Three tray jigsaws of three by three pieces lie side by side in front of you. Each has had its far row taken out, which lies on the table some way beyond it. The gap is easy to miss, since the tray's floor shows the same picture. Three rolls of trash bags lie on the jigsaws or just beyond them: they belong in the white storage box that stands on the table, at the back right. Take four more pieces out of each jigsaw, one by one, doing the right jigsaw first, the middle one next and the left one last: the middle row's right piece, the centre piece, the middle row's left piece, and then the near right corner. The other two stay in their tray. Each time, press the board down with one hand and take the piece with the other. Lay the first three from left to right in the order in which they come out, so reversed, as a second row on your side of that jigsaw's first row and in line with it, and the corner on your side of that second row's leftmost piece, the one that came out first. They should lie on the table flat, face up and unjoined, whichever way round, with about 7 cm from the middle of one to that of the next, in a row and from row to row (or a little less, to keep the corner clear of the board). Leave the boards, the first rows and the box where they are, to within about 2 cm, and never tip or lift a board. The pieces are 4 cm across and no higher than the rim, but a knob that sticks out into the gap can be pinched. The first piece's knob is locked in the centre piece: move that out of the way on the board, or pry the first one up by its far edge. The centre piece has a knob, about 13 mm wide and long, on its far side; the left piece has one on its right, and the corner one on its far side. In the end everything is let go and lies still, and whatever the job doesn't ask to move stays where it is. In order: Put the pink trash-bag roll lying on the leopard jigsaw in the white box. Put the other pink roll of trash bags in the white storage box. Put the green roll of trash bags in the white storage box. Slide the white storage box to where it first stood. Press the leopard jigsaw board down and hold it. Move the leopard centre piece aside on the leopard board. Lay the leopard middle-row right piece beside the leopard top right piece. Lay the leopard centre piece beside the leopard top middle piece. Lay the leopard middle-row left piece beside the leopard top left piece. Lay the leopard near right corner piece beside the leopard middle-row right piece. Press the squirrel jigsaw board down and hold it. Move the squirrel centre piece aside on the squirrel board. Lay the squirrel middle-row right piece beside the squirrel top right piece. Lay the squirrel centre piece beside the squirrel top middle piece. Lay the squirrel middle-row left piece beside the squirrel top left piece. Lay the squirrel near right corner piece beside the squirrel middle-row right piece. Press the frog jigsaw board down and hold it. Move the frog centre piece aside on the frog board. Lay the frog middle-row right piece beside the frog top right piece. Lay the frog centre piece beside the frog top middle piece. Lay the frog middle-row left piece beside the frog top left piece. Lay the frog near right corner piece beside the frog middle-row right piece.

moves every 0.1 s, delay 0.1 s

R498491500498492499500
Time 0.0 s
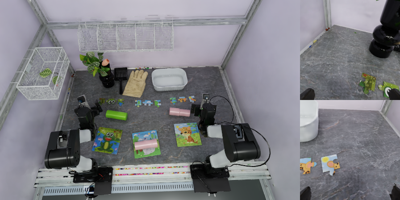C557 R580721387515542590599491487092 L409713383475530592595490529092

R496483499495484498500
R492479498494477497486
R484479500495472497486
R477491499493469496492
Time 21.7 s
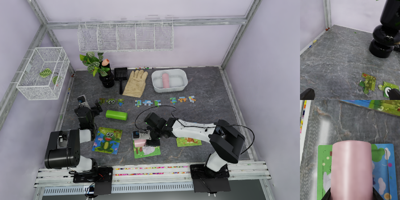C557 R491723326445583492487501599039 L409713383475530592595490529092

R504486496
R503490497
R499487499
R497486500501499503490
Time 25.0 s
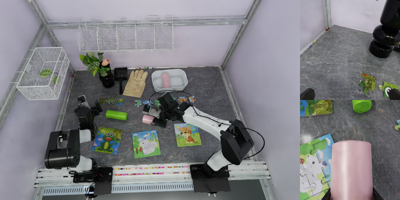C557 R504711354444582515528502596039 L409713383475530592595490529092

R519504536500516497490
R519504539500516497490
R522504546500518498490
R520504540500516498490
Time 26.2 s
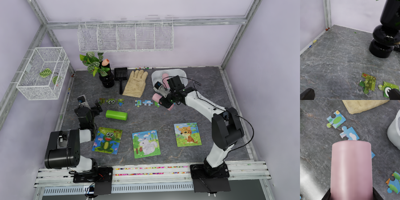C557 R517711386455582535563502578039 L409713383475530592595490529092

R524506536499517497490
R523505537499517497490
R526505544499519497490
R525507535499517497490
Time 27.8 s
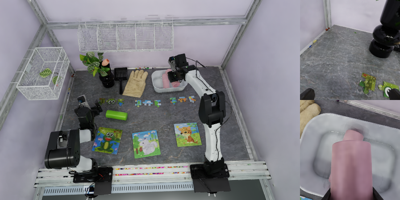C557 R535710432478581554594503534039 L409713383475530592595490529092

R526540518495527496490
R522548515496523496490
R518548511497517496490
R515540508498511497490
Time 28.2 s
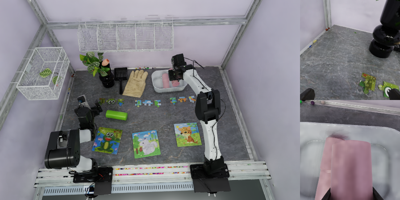C557 R539719437489583555599502517039 L409713383475530592595490529092

R513532508500508497490
R512535506499507497490
R511535503498506496490
R511540501497506496490
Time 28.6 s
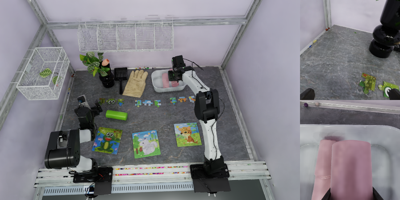C557 R539721440489581557599503514039 L409713383475530592595490529092

R512539498496506495490
R512533499497506496490
R512528500497506496490
R512527501498505496490
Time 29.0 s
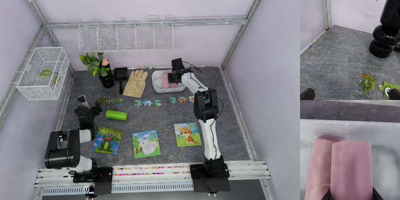C557 R539727440490582556599503513039 L409713383475530592595490529092

R512528501498505496490
R512525500498505496490
R512523500498505496490
R511521499498505496490
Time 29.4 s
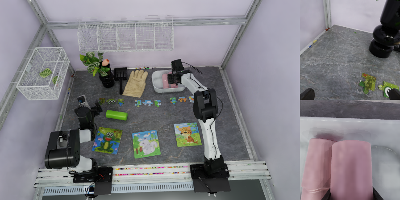C557 R539729440490582556599503513039 L409713383475530592595490529092

R511520499497505496490
R511520499497505496490
R512520499497505496490
R510517499498504497490
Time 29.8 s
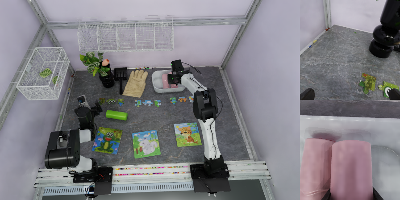C557 R540732440492583556599502512039 L409713383475530592595490529092

R508510498498503498490
R506504498
R504501499
R503501499
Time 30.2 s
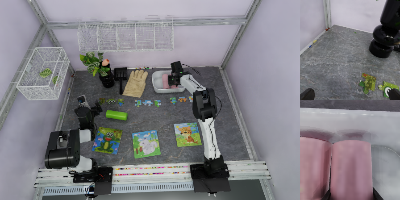C557 R541734440495583555600500509039 L409713383475530592595490529092

R502501499
hold
hold
hold
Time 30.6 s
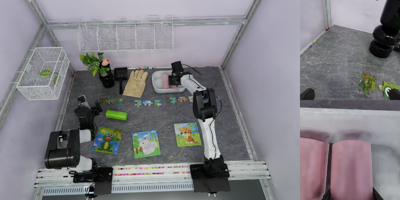C557 R542734440495583555600500509039 L409713383475530592595490529092

hold
R499501499500500500520
R499501499500500500520
R499500499500500500514
hold
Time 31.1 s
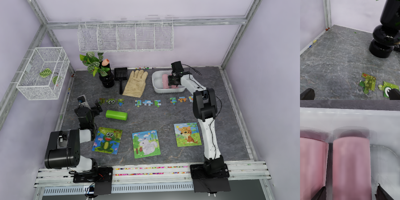C557 R542734440495583555600500509057 L409713383475530592595490529092

hold
hold
R499489500
R499478501
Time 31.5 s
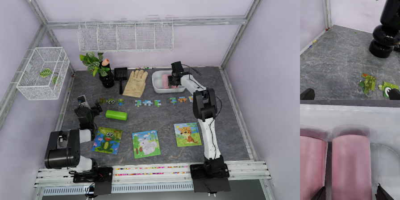C557 R542735440496584555600500508057 L409713383475530592595490529092

R499462501
R498445503
R492443498503493501500
R487448490503486501500
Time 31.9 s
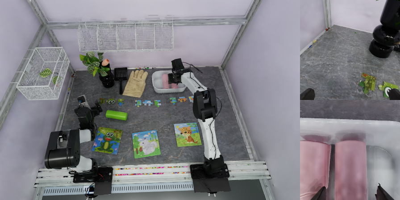C557 R542728441496584554600500508057 L409713383475530592595490529092

R476463478501482501521
R466469472502481502521
R459475469503481502512
R463476478504484503500
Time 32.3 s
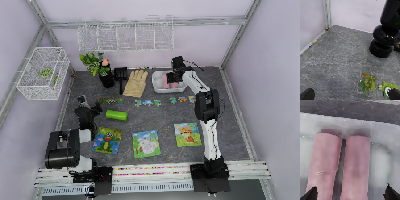C557 R539722435491585552598499519078 L409713383475530592595490529092

R461475482506484504500
R462473483507484504500
R459473478507483504500
R466471485508486504500
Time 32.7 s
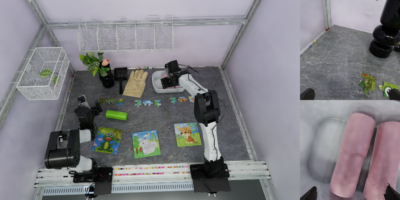C557 R529724426483586548595500532078 L409713383475530592595490529092

R462471484508485505500
R461472482508485505500
R458474477507484505500
R464474482507486505500
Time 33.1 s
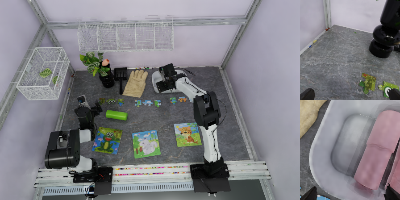C557 R520723419477585547590501543078 L409713383475530592595490529092

R463473482507485505500
R463473481507485505500
R459474476506483505500
R465475480506486505500
